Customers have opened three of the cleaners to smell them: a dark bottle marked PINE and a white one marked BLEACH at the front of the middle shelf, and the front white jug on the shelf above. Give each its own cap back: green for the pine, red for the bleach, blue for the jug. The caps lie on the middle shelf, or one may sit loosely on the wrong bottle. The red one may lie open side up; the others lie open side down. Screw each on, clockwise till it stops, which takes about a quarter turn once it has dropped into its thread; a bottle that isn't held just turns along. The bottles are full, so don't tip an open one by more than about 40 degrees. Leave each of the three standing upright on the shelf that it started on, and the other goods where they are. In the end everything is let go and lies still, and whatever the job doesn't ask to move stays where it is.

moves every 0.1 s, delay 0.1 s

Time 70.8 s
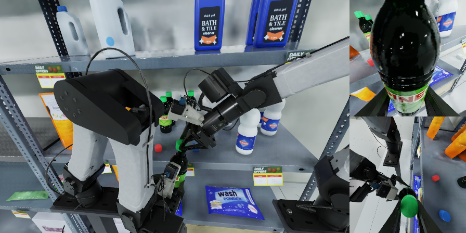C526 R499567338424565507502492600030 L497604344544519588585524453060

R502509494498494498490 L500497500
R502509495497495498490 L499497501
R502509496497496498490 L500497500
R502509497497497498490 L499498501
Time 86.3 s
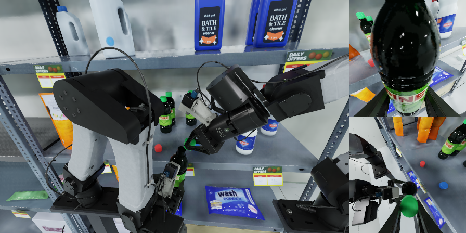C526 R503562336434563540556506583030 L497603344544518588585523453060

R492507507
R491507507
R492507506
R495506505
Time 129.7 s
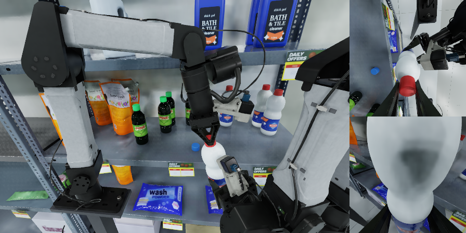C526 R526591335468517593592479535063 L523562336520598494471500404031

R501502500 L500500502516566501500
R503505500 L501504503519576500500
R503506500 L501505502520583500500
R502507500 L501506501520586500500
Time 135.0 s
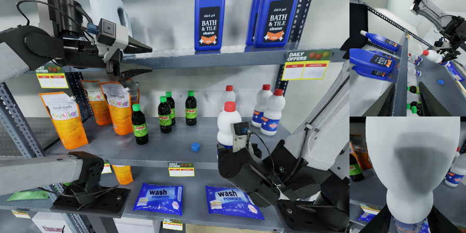C526 R539573353496507600600496504063 L487507351596517522496587451047

R525505522497510500490 L482488511479491482500
R524506521497510501490 L480490511478491482500
R523508520497509500490 L479491511477491482500
R523511519496509498490 L479492511476490482500
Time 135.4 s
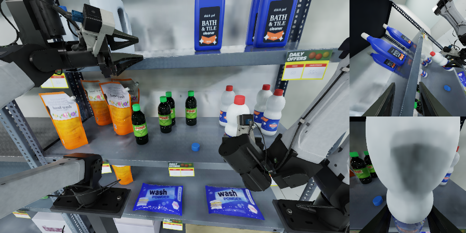C526 R549571362515506599599501484063 L479500355593499537523580444047

R522512518495509496490 L478492511475490481500
R521511517496509498490 L478492512476489481500
R518510518497508500490 L477493512475489480500
R516508518498508501490 L477493513475489480500
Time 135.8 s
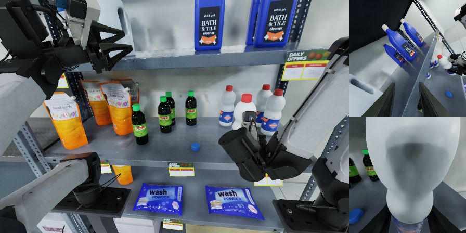C526 R558573368531505595595500469063 L471495358585489551544567440047

R516509517497509499490 L477493513475489479500
R516509517497509499490 L477494513475489478500
R514507518499509502490 L477494513476489478500
R509508515500507503490 L475493515477489478500
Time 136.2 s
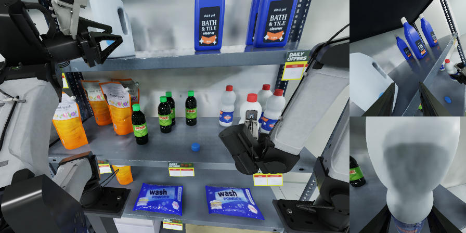C526 R565575373545505589589498455063 L463492361574486566563548439047

R505511512499504501490 L474493516477489478500
R500513508 L473494519478492478500
R497513506 L474493519481494480500
R496513504497497501490 L476491517485496483500
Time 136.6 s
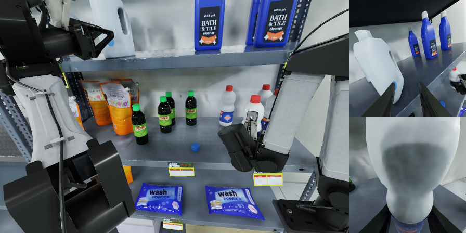C526 R568578375551504586586498449063 L456491365563488577577525441047

R496511504498497502490 L480491513489496487500
R496509504499497503490 L484492511491498489500
R496508504499497503490 L487492509493499491500
R496508504498497502490 L487492509495499494500
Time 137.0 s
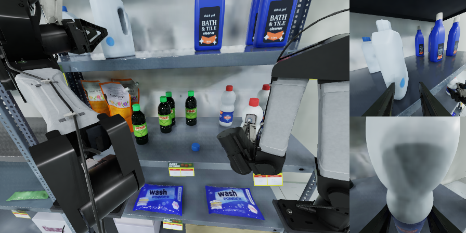C526 R568580375551504586586498449063 L452490368560490579580511441047

R496508504498497502490 L487492509496498494500
R496508504499497503490 L487493509496498494500
R496508504499497504490 L487493509497498495500
R497506503498497503490 L489493507498498496500
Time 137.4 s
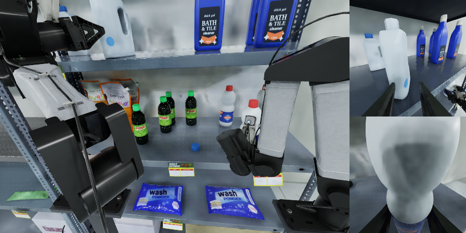C526 R567581376551504586586497449063 L450490370559491580580505441047

R497505503498497503490 L491494506499498497500
R496503504499497504490 L493493504
R496502504500496505490 L494493504
R496502504499496504490 L494493504
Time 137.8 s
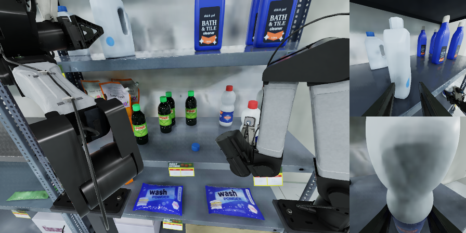C526 R567581376551504586586499449063 L449490370559492580581503441047

R498505502497496501490 L494493504
R498506501496496499490 L494495504
R498504501498497500490 L495496503
R500502500 L497497502
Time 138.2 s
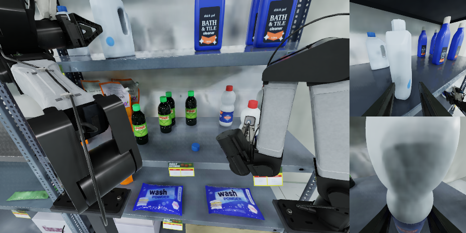C526 R566582377549506587587500451063 L448489371559492580581502441047

R502502499 L499497501
R503503498 L500498500
R502502499
hold
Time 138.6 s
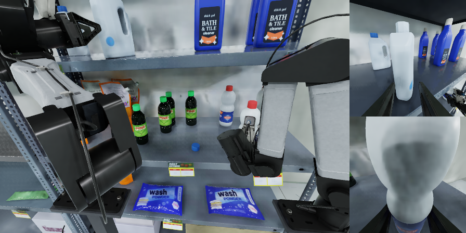C526 R566583376548506588588498452063 L447488372557491581582501442047

hold
hold
hold
R500500500500501500530 L501500499500501500540
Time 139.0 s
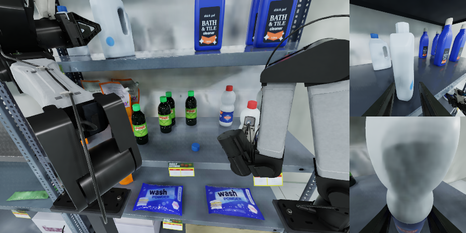C526 R566583376548506588588498452063 L447488372557490581582502443047

R500500500500500500530 L501500499500501500540
R500499500500500501523 L500502500499501498523
R497500501 L498504502497501497505
R497501501 L498504502
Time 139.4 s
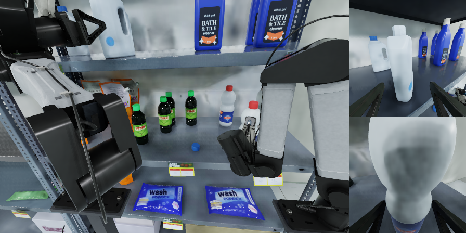C526 R567583376550505587587497450091 L448487371558490581582505442090

R496500502501498503500 L498504502
R496501502 L498504502
R497503501 L498504502
R494505492497494497500 L498504501
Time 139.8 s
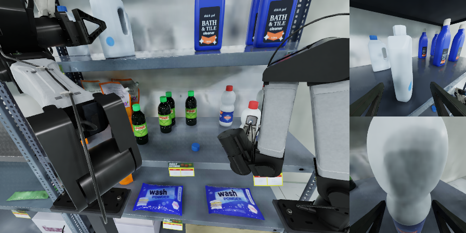C526 R567581376550505587587502450091 L448487371558490581582503442091

R490505484497490498500 L499503501
R487504472498486499500 L499502501
R487500466501484503500
R490497469504486509500
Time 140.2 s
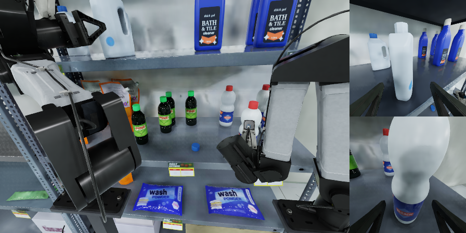C526 R563584369537507593593488464091 L447488371558490581581501442091

R495496473505489511500
R491498481502492514500
R485500487499493516500
R467501498493494524500
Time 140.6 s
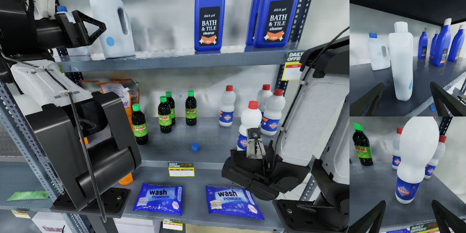C526 R562586361525511596596482477091 L447488371558490581581501441091

R454506504487494523500
R451509508480493516500
R452510510476493510500
R454509513475494507500
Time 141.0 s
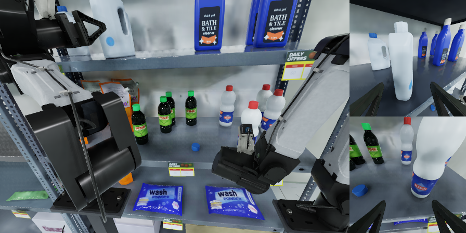C526 R550587363518530594598496482091 L447488371558490581581502441091

R454508515474493506500
R454507516474493506500
R455509515473492504500
R455510515473491503500
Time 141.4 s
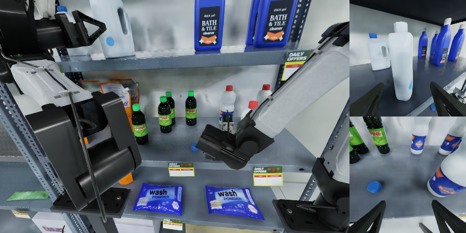C526 R538589369514555582599496485091 L447488371558490581581502441091

R456509514474491504500
R466507509481492504500
R469506508484493504500
R473506507485493503500
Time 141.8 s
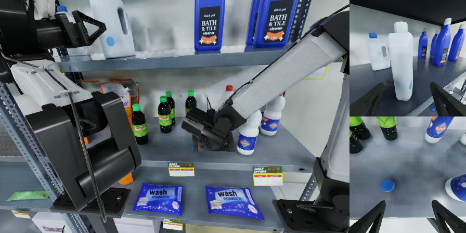C526 R529591373510571570599496490091 L447488371558490581581502442091

R473504510486494503500
R476503508488495503500
R478503507490495503500
R481503506492496503500
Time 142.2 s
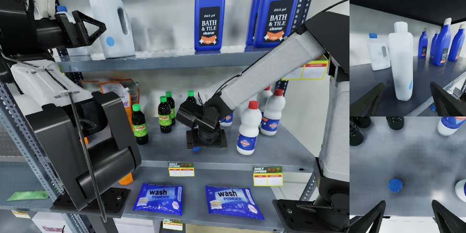C526 R523592375507580559600496494091 L447488371558490581581502442091

R483502506493496503500
R484502506494496503500
R484501506494497502500
R484502506494497502500
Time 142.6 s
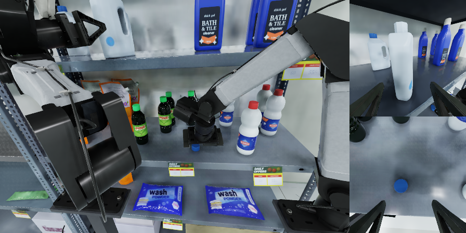C526 R520593376505585553600497496091 L447488371558490581581502442091

R486501506496497502500
R490501505498497502500
R492501504
R493501503
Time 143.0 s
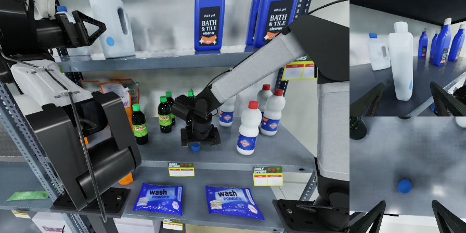C526 R518593377503587549600498498091 L447488371558490581581502442091

R493501504
R493500504
R494500504
R496499503
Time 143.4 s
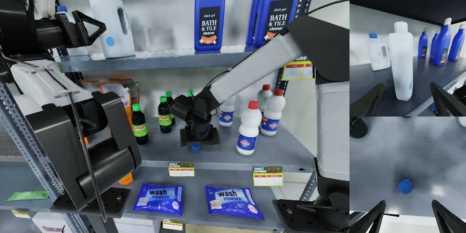C526 R517594377503587548600498499091 L447488371558490581581502442091

R497499502
hold
hold
hold
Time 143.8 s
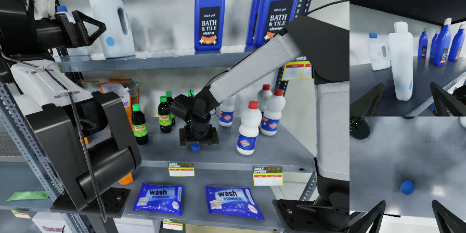C526 R517593378502587549600498499091 L447488371558490581581502442091

hold
hold
R500500500500501500464 L500500501
R500500500500501500464
R500501500500500500483 L501500502
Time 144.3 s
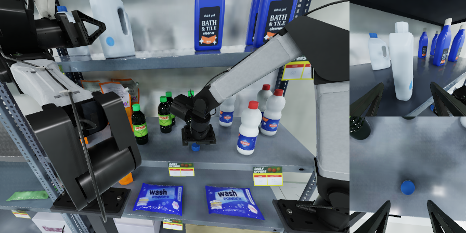C526 R516593378502587549600498499064 L447488372558491581581501442091

R501502501 L502500502
R500506505 L503499509503501503500
R500511508 L506498514504501504500
R501515509500499499500 L507495520507502508500
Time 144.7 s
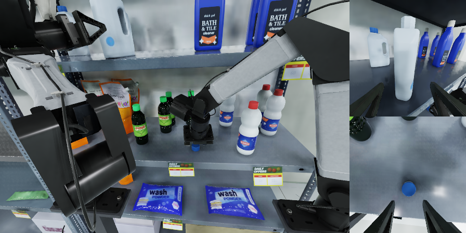C526 R516595379501587549600499499055 L448490374561492579579491439091

R501513508 L505494523510501509500
R502511506 L504495523508500507500
R503510503 L502498518505499504500
R503509501 L503497513504499503500
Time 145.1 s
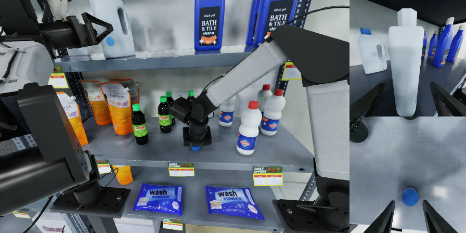C526 R516598382501587550600499499055 L450488381564491576577499436091

R503508501 L505498509503501502500
R503508501 L507498508
R503508501 L507499507501502500500
R503508500 L507498506501502500500
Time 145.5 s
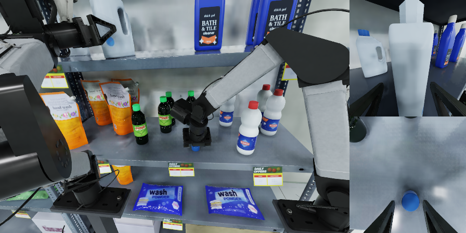C526 R515600383501587550600499499055 L451488385565491575576501435091

R503507500 L507498506501503500500
R503507500 L507498505
R503506499 L506498502
R504505498 L505498499
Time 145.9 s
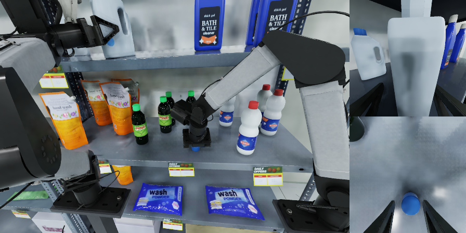C526 R515601384501587550600499500055 L452488387567491574574501433091

R504504498 L504497498
R503504498 L504498498
R503504498 L504498497
R503504498 L504498497
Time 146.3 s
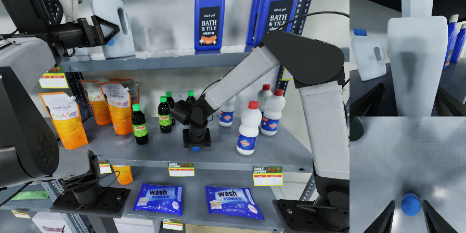C526 R515601384501587550600499500055 L452488387566490574575501433091

R503503498 L503498498
R503503498 L502499498
R503503498 L502500499
R503503498
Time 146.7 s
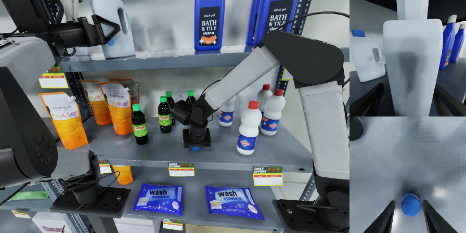C526 R515601384501587550600499500055 L453488387567490573574502433091

R503503498
R503503498
R503503498
R502502498
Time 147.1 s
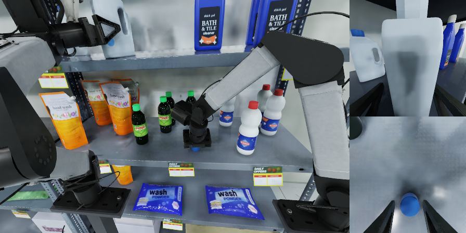C526 R516601384501587549600499500055 L453488387567490573574502433091

hold
hold
hold
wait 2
R499499500501500500460 L501500499500500500460
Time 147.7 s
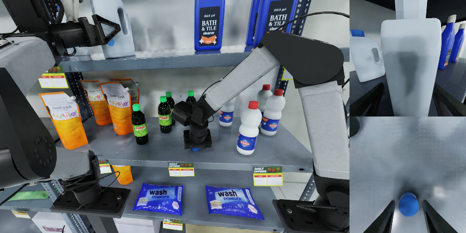C526 R516602384501587549600498500055 L453488387567490573574502433091

R500499500501500500460 L502500498500500500460
R500499500501500500466 L501500498500500500460
R500499500501500500468 L499500500500499500460
R499498501501500500468 L499500501500499500460
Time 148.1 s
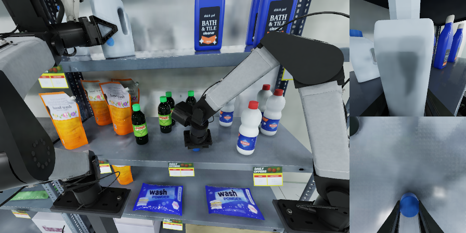C526 R516602383501587549600498500033 L454488386568490573573502432051

R499498501501500500468 L499500501500499500460
L499500501500499500460
R499498501
R499492501 L498490501
R500486501 L499480501
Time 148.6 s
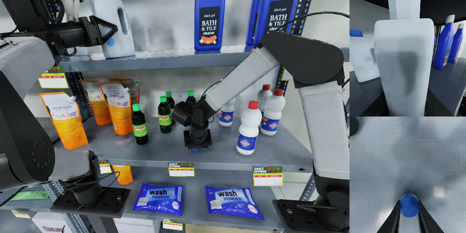C526 R516602383501587549600498500033 L454488386567490573574502432051

R499479499501499500490 L502473496501501500490
R497472498503498501490 L505466488503501501490
R492468496505495502490 L513466471506503502490
R488467493507492502490 L519467457509505503490
